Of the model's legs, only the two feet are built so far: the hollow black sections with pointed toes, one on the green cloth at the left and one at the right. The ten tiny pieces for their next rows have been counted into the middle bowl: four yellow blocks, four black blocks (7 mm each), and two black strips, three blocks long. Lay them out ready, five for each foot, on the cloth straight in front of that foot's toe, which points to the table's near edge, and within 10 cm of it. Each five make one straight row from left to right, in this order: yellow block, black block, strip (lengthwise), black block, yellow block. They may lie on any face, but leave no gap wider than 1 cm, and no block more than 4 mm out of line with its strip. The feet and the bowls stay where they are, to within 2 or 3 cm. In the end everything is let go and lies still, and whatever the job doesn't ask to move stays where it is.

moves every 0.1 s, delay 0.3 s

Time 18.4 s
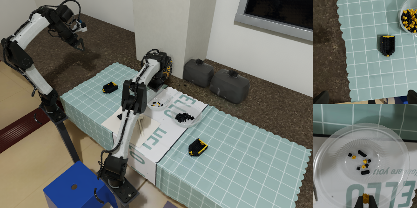C543 R499697489496596526555480581007 L391654533534589531570498429094

R399502521509506520500
R406503523508508520500
R410505524507510520500
R412509526505511519500
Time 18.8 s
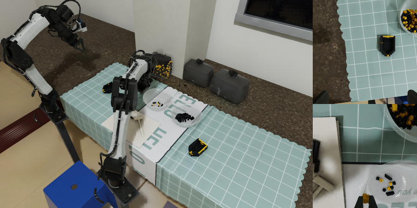C543 R475699486485596525558488581007 L391654533534589531570498429094

R411513526503511518500
R413517529502510516500
R415528530498510515500
R418537538498509513500
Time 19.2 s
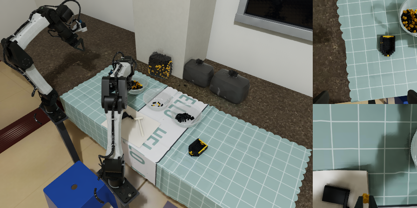C543 R448703489474593527563495577007 L391654533534589531570498429094

R419537546500508512500
R429528549506506510500
R440521550510504508500
R457518545510505506500
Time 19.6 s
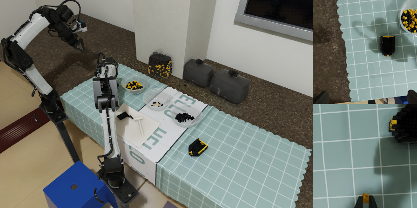C543 R423709497468591527568502573007 L391654533534589531570498429094

R469519543510506505500
R482524532507506503500
R488528524504506502500
R490523516503505502500
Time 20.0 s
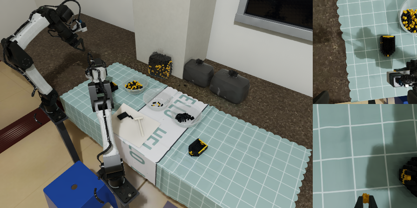C543 R406715509464587534570501572007 L391654533534589531570498429094

R489516513503503503500
R488510511504502503500
R487510510503501503500
R488511509503501503500
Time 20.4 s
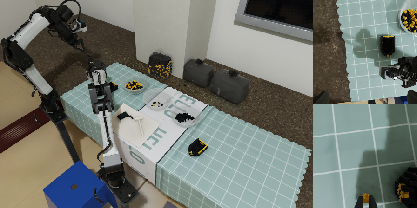C543 R406719514466586537573499568007 L391654533534589531570498429094

R488511508503500503500
R487511508503500503500
R488512507502500503500
R488512507502500503500
